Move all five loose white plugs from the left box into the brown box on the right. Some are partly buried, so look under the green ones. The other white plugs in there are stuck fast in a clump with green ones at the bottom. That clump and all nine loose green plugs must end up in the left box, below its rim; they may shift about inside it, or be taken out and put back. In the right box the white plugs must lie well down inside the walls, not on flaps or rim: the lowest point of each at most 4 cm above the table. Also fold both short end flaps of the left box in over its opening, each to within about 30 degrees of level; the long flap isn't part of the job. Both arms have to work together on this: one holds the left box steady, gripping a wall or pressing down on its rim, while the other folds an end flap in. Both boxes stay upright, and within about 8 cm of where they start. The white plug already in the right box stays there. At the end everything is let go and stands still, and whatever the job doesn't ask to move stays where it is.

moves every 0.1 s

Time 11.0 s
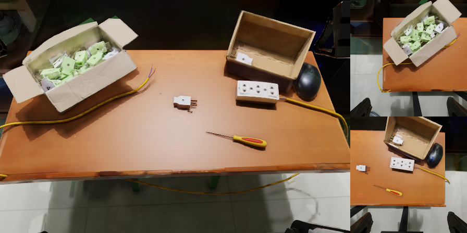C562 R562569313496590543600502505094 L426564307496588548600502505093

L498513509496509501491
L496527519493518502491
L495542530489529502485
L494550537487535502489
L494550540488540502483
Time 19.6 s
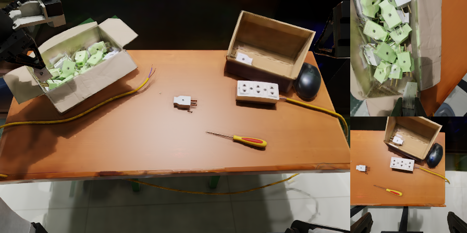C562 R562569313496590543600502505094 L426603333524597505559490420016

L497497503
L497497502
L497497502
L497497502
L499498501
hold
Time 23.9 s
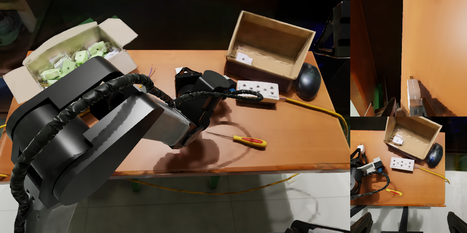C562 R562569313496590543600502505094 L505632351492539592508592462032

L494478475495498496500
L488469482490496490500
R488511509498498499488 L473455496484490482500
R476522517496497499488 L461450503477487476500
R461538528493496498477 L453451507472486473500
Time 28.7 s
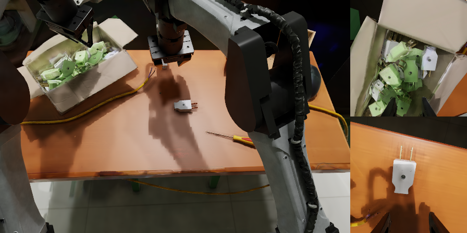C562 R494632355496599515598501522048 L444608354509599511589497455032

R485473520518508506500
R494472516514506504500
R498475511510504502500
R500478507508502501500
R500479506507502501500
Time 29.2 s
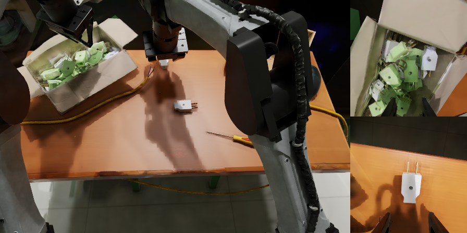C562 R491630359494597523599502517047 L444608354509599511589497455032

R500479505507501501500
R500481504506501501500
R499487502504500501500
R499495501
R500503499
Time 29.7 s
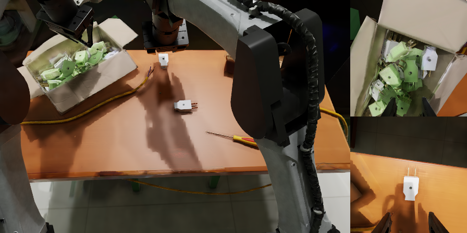C562 R491623361493595530599503516047 L444608353509599511589497455032

R501506498
R501506498
R500504499
R500503500
hold
R500502500
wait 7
R499513505500500499500 L501515501494500499500
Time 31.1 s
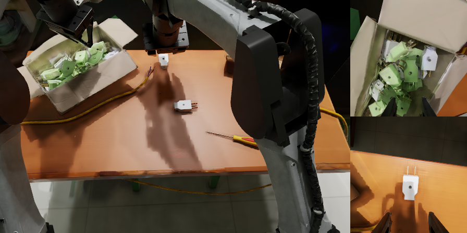C562 R491624360493595530599502516047 L444609354509599510589496455032

R498525510501500498500 L503529502490500497500
R498531512 L504534502489499497500
R500534511501500497500 L505528498490499496500
R501529509501500497500 L505514497495499496500
R502523508502500497500 L506506499499500496500
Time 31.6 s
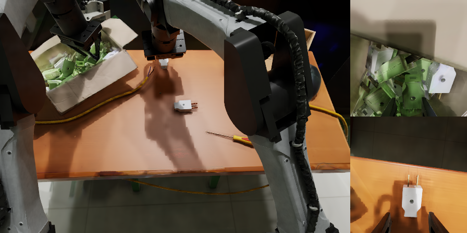C562 R490632363494595531599501516047 L445622355511599499589490456032

R501520509502500497500 L505507498500500496500
R502521507501500497500 L505510496500500497500
R502519505500500497500 L504510495
R502515503 L504510496498500498500
R503510502 L503509496497500498500
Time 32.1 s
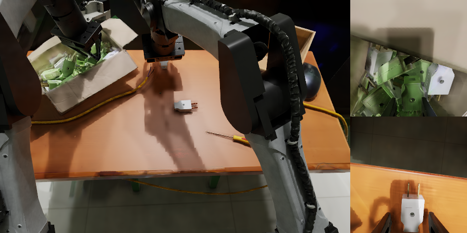C562 R489636365494594532599500516047 L445622355512599502589490456032

R503508501 L503510494496500498500
R503508501 L503510495496500498500
R503509501 L503510494496500498500
R503509500 L503509495496500498500
R502507500 L502509495496500498500
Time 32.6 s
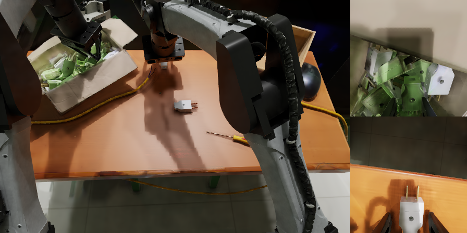C562 R490638365496595532599499516047 L445622355512599502589490456032

R501503500 L502509495496500498500
L503509495496500498500
L503509495496500498500
L503509495496500498500
L503509495497500498500
L502505496497500498500
L501501497496500498500
L500497498496500499500
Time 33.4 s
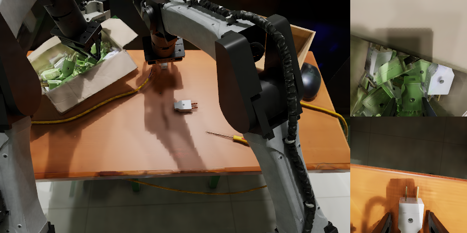C562 R490638365496595532599498516047 L445622355512599501589489456032

L500493499497500499500
L500490496
L499486494499500501500
L500491494
L501495494
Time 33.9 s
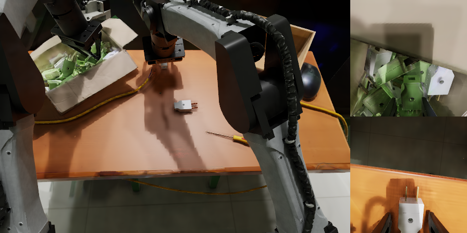C562 R490638365496595532599498516047 L445622355512599500589489456032

L500495495
L499495495
L498495495
L498495495
L498495495
L499495495
L499495495
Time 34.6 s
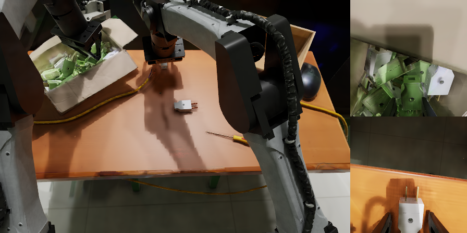C562 R490638365496595532599498516047 L445622355512599500589489457032

L498495495
L499495495
L499496496
L500496496
L499496497
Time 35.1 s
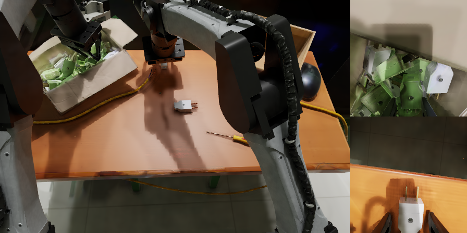C562 R490638365496595532599498516047 L445622354512599499590489457032

L499496498
L500496500
L501496504
L501496507503500498500
L501496507503500498500
L502496507503500498500
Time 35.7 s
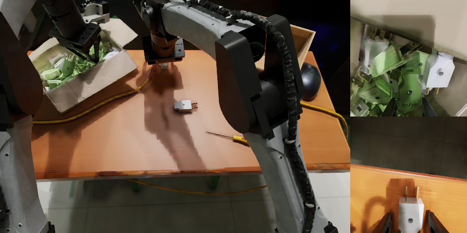C562 R490638365496595532599498516047 L444622352511599496590489457032

L503497506503500498500
L503498505
L502499504
L502499504
L501499503
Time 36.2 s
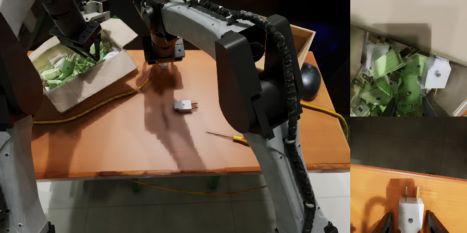C562 R490638365496595532599498516047 L445621353512599498590488457032

L500500502
hold
hold
hold
L501502498503499500500
L501504498506498500500
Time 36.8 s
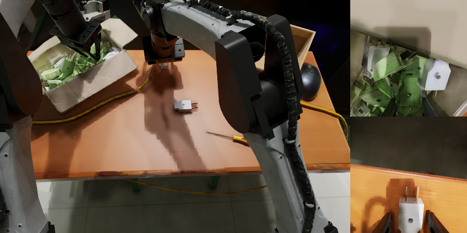C562 R490638365496595532599498516047 L445621354513599499590488457032

L501506498506498499500
L501504504506498499500
L502507508505499499500
L502510505
L501509501
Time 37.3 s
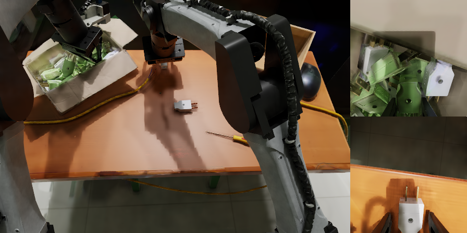C562 R490638365496595532599498516047 L446624353514599505590490458032

L501506500
L501504499
L500503498
L500503498
L500503498
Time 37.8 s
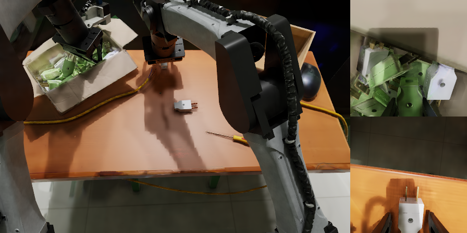C562 R490638365496595532599498516047 L446625353514599505590490458032

L500502498
hold
hold
L500498500
L500498500
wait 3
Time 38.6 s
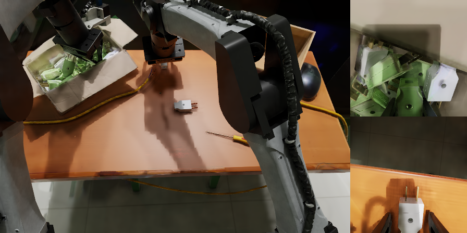C562 R490638365496595532599498516047 L446625353514599505590490458032

hold
hold
R500500500500500500460 L500499500500500500468
R500500500500500500460 L500500500500500499468
R500500500500500500474 L500500500500500500475
R500500500500500500474 L500499500500500500475
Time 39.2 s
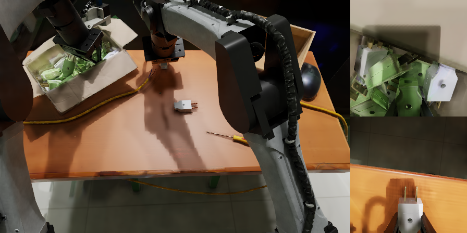C562 R490638365496595532599498516027 L446625353514599505590489458026

R500500500500500500474 L501500500500500500475
R500492500 L500493500
R500484499 L500486500
R502475499 L500479501
R503469498 L499475501
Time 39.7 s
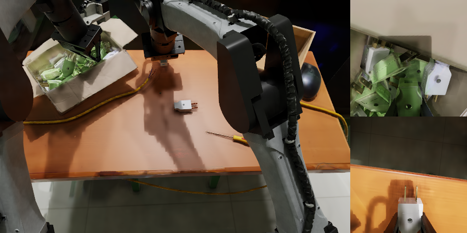C562 R490635365496595532599498516027 L446621354514599506590490458026

R508457497501500501490 L500469499502500500490
R511444497503500501490 L500464497502500500490
R511444496503500502490 L500465496502500500490
R511441498505500503490 L500467497503500500490
R508451499505499503490 L500480496
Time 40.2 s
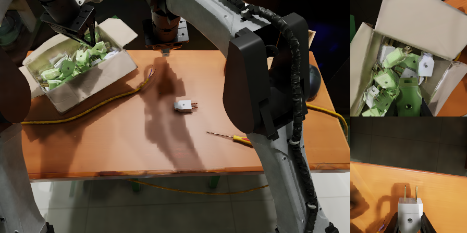C562 R492625365497595532599498515027 L446610355514598511590492458026

R506464498504499502490 L500491496
R503475498503499502490 L500498497
R502479498502499502490
R502478500503499502490
R501478500503499502490
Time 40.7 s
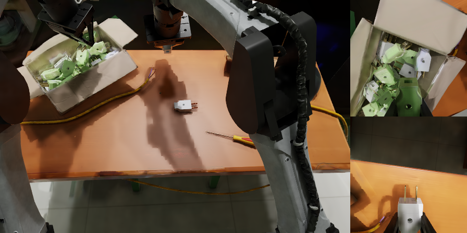C562 R493621364497595532599498516027 L446608353514598510590492458026

R501479501504499502490
R500482502504500502490
R500489502
hold
R500506501
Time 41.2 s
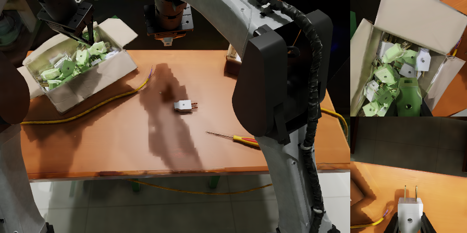C562 R493614364495593536599500516027 L446607353514598510590492458026

R500507501
R500507501
R500507501
R500507500
R500507499
R501507499
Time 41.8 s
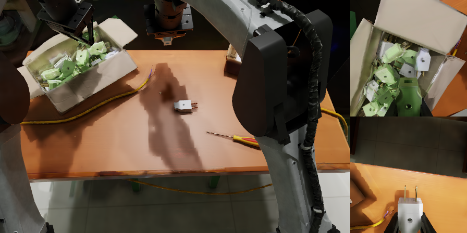C562 R493614365494593536599500516027 L446607353514598510590492458026

R501506499
R500505499
R500505499
R500504499
R500504500
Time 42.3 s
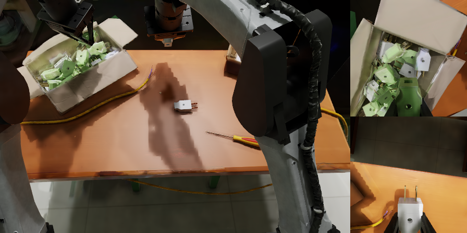C562 R493615365495593536599500516027 L446607353514598510590492458026

R500503500
R500503500
R517501501500504499490 L492502493500512501490
R534499501501508499490 L483502486500523501490
R558493502503514498490 L476503478500533502490
R573475505509519498490 L471501473501538503490
R577457511515521499490 L471496472502542503490
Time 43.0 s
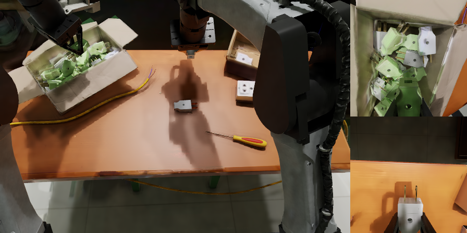C562 R512623362504595530600495503027 L439610348515599505575492435026

R576453513517522499490 L474493473503544503490
R574461510517521498490 L474494473503545503490
R575473504515521497490 L474498470502546503490
R576482496514521497490 L475502470501545504490
R575482494515520497490 L476504472501544504490
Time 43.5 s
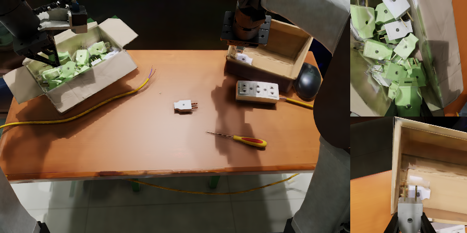C562 R544618362517591537596492475027 L429610340515599501534496406026

R568482496517519498490 L484513478500532504490
R560480499517517498490 L490521484500520503490
R544487504516512498490 L495526490501511502490
R532493506513508498490 L497526496502506502490
R521501508511504498490 L496515500503504502490
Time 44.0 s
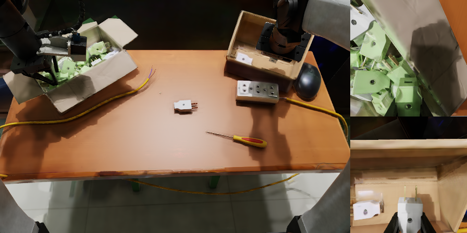C562 R564622358526587541590494457027 L427619335515599495513493401026

R516504509509502498490 L496505501504502502490
R514508510508501498490 L496499500503502502514
R513512510507500498490 L497498496501501502509
R511516509505499499490 L497498495500501502507
R510519508504499499490 L497498494
